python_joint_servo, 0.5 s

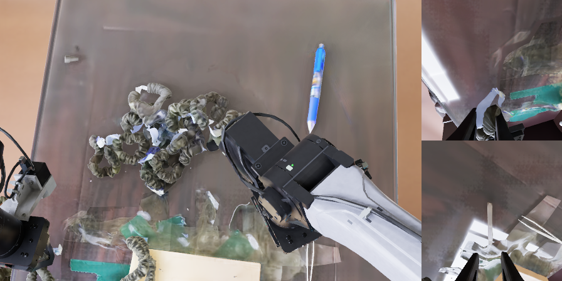R joints 43 112 84 -62 1 106, 260 -62 50, -1 -1 -100, -89 -46 2, 27. L joints 3 91 51 -61 14 12, 201 286 27, -20 -24 -95, -11 -96 26, 21. Camera 142 10 840, 28 4 -96, 2 -100 -4
right.servo_j([0.754, 1.949, 1.461, -1.087, 0.016, 1.842])
right.gripper.move(0.027)
left.servo_j([0.049, 1.597, 0.886, -1.066, 0.238, 0.215])
left.gripper.move(0.021)

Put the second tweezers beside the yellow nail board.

left.servo_j([0.050, 1.591, 0.895, -1.070, 0.238, 0.216])
left.gripper.move(0.055)
